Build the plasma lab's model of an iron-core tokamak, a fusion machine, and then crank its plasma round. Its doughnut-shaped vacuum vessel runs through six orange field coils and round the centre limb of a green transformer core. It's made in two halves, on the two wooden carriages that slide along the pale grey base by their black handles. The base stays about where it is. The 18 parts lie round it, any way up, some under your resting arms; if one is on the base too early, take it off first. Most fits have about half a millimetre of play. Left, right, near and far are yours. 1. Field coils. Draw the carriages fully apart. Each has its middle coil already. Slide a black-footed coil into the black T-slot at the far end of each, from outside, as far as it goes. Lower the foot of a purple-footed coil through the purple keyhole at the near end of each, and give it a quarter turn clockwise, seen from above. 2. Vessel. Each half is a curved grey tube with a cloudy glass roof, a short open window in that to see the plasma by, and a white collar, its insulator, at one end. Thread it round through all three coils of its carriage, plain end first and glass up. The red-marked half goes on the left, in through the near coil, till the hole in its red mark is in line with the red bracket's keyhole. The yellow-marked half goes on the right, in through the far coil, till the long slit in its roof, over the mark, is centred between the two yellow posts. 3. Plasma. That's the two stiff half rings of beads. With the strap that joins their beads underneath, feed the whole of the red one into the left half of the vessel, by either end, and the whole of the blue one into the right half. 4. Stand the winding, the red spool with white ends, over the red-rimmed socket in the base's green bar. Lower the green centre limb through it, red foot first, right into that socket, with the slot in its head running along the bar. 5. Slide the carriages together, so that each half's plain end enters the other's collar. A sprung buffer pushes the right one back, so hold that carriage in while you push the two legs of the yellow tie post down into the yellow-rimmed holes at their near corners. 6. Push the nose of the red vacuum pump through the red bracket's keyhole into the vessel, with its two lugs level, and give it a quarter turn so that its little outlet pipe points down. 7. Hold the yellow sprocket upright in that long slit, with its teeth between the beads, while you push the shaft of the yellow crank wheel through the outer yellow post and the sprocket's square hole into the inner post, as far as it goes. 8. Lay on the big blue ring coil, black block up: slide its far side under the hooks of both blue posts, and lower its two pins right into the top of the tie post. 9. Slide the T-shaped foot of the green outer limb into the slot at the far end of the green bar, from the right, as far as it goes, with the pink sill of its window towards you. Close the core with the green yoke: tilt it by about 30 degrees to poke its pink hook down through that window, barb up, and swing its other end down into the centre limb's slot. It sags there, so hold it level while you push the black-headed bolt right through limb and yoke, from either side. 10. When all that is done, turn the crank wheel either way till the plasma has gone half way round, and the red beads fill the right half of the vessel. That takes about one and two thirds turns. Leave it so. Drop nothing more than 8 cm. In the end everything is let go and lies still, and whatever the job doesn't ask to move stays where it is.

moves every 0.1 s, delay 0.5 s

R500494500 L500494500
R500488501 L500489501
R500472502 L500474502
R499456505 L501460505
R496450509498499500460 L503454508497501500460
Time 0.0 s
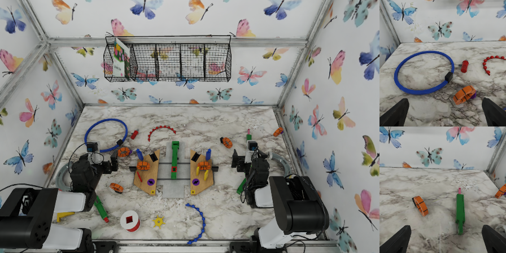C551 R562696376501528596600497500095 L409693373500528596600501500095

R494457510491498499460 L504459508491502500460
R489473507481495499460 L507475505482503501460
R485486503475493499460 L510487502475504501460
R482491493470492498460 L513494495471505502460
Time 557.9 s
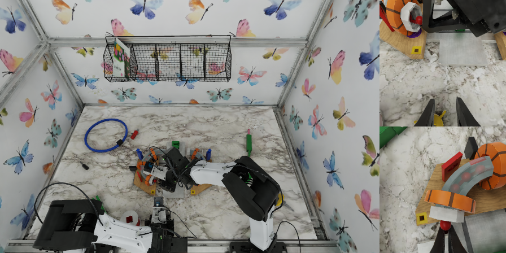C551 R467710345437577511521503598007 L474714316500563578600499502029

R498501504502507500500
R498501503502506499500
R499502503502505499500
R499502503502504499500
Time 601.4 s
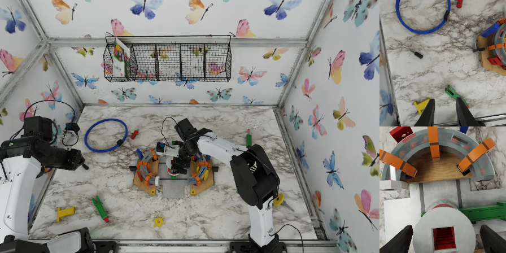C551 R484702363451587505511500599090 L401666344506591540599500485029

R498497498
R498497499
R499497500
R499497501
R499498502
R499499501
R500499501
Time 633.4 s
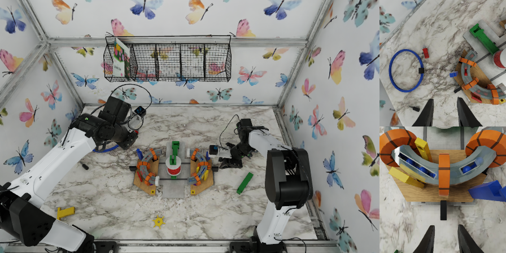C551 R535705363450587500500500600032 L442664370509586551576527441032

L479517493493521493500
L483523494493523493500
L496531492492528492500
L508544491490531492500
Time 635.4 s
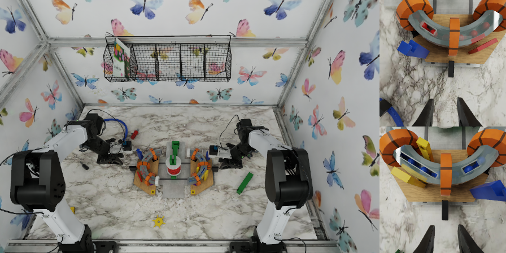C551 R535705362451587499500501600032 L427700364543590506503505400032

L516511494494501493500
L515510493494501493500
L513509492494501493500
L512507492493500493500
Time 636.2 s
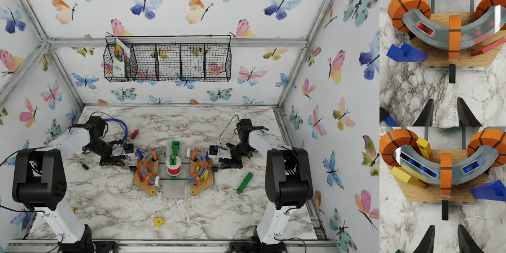C551 R535705362451587499500501600032 L429703365543590507502507400032

L508502493495500495500
L505500495497500497500
L502500497
hold
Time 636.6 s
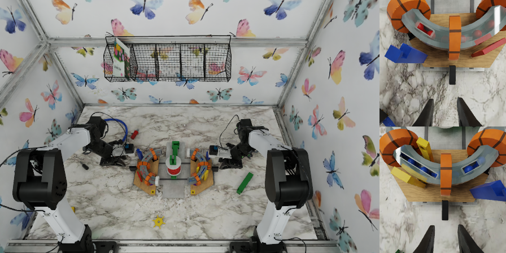C551 R535705362451587499500501600032 L429704365545589506502506400032

hold
hold
hold
hold
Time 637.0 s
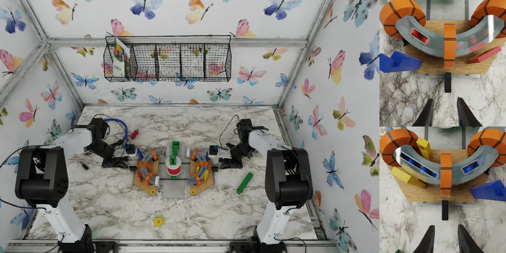C551 R535705362451587499500501600032 L432705363549587502502502400032

R497505500 L502505500
R494510500 L505510500
R491514500 L508515500
R489516501 L508515502
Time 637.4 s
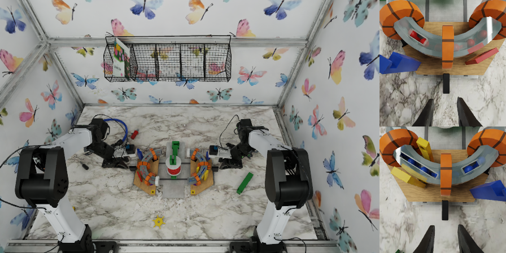C551 R535705362450587499500501600032 L432705363549587501502500400032

R490514503 L506513505
R492512505 L505510507
R493510505 L504509507
R493509505 L504508506
R493509504 L503508505
R494509504 L503508506
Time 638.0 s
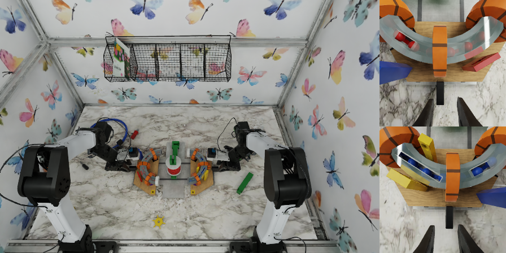C551 R533709361451587497499503600032 L435709361549587499501498400032

R495507503 L502506506
R497505503 L501504506
R498503503 L500501505
R498503502 L499501504
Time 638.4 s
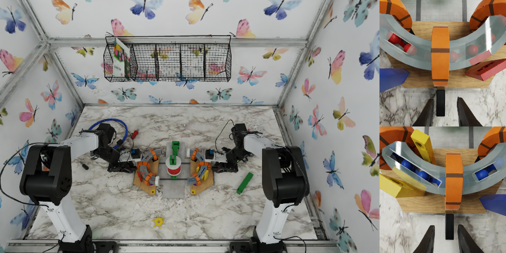C551 R531712361450587498499502600032 L436712361549587499501499400032

R498503502 L499501504
R498503501 L499501504
R498502501 L499500503
L499500502
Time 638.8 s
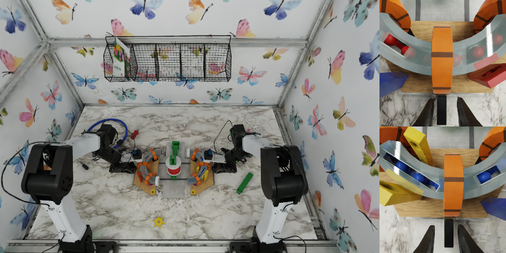C551 R530713362450587498499501600032 L437713362549587500502499400032

hold
hold
hold
hold
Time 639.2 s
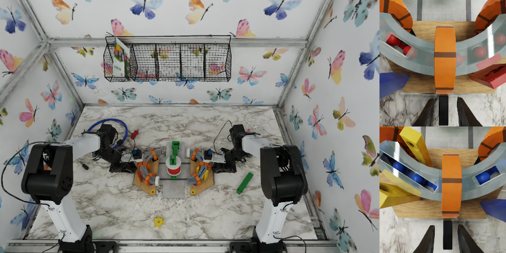C551 R530713362450587499500501600032 L437713362549587501502500400032

R501500500500500500468 L499500500499500500469
R501500500500500500468 L499500500499500500469
R501500500500500500487 L499500500499500500488
R501500500500500500491 L499500500499500500491
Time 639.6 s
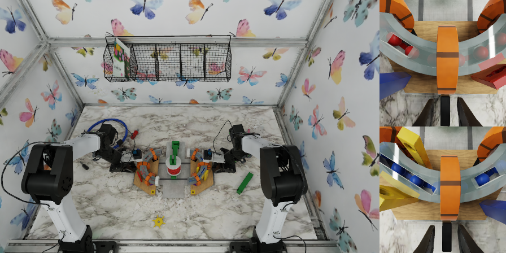C551 R530713362450587499500501600032 L437714362549587501502501400032

R501500500500500500491 L499500500499500500491
R501500500500500500491 L499500500499500500491
hold
hold
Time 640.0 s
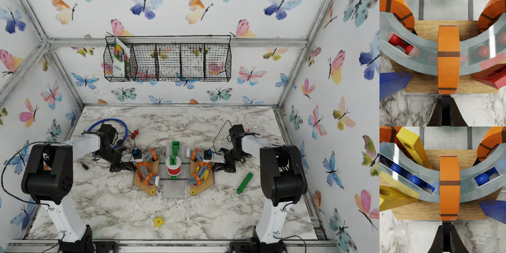C551 R530713362450587499500501600010 L437714362549587502502501400010

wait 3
R497500500 L503500500
R494500500 L506500500
R487500500 L513499500
R479500500 L520499500
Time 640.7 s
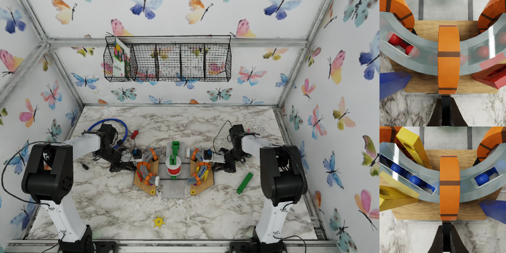C551 R530713362450587499500501600010 L437714362549587501502500400010

R472500500 L527499500
R471500500 L528499500
R477500500 L523499500
R480500501 L519499500
R482500501 L517499500
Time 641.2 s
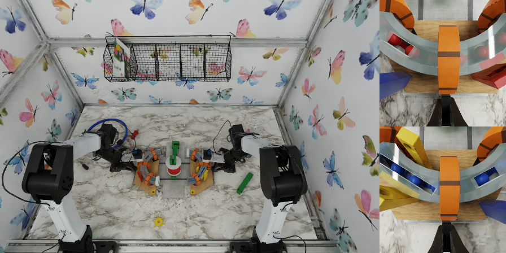C551 R528713362450587499500501600010 L438714362549587501501500400010

R483500501 L515499500
R484500501 L514499500
R486500501 L512499500
R486500500 L512499500
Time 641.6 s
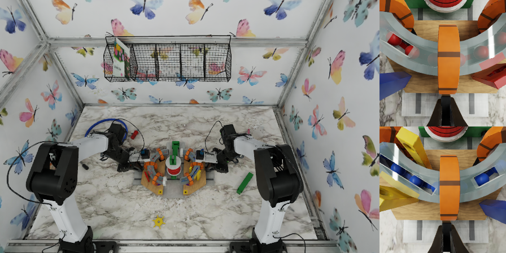C551 R521713362450587499501501600010 L446714362549587501501500400010

R487500500 L511499500
R488500501 L510499500
R490500500 L509499500
R491500501 L506499500
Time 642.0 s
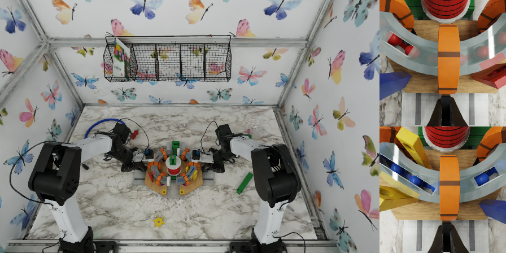C551 R517713362450587499501501600010 L450714362549587500501500400010

R492500500 L505499500
R492500501 L504499500
R492500501 L504499500
R492500501 L504499500
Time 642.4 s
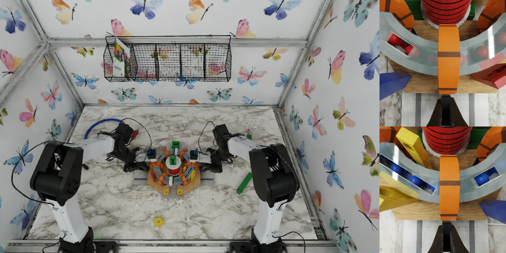C551 R516713362450587499501501600010 L452714362549587500501500400010

R492500500 L503499500
R492500501 L502499500
R492500500
R492500501
R492500501 L501500500500500500519
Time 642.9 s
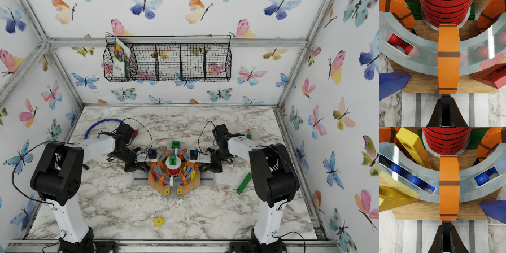C551 R516713362450587499501501600010 L452714362549587500501500400010

R492500501 L500500500500500500519
R492500501 L500500500500500500516
R492500501 L497500503
R492500501 L496499504
R492500501 L496499504
R492500501 L497499504
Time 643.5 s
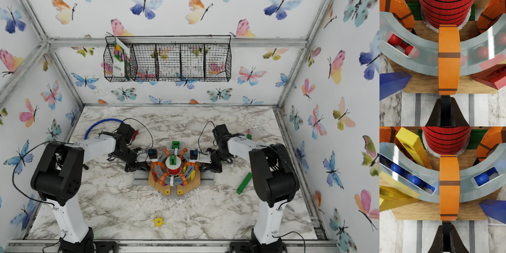C551 R516713362450587499501501600010 L453714362549587500502499400028

R492500501 L498499503
R492500501 L499499503
R492500501 L499500502
R492500501 L499500502
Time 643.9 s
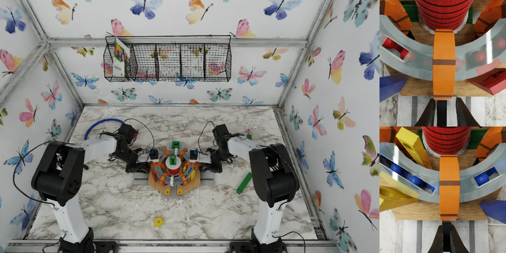C551 R516713362450587499501501600010 L454714361549587499502498400028

R492500500 L498500502
R492500501 L499500502
R492500501
R492500501
R492500501
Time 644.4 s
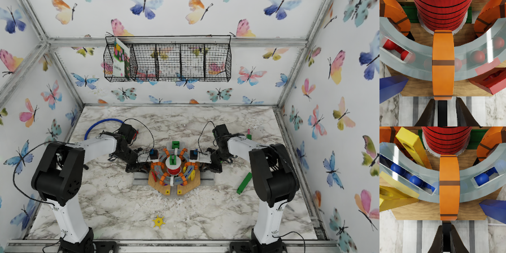C551 R516713362450587499501501600010 L454713362549587499501499400028

R492500501
R491500501
R491500501
R490499501
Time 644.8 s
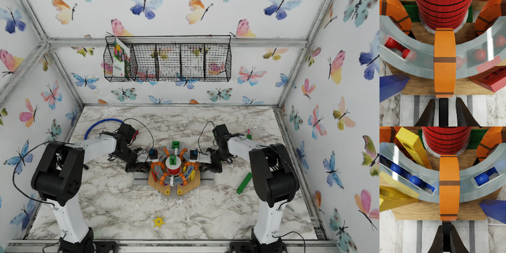C551 R515713362450587499501501600010 L453713362549587500501499400028

R489499501
R488499501
R488499501
R489499501
R489499501
R489499501
R490499501
R490499501
R490499501
R490499501
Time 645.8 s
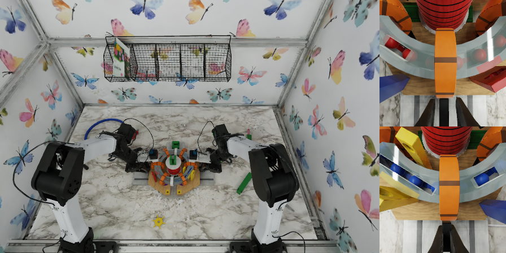C551 R515713362450587499501502600010 L453713362549587500501499400028

R490499501
R490499501
R490499501
R489498502
R489497502
R489498502
R489499501
R488498502
R488497503
R488498501
R488499501
R489498502
R489498502
R489498501
R489498502
R489498502
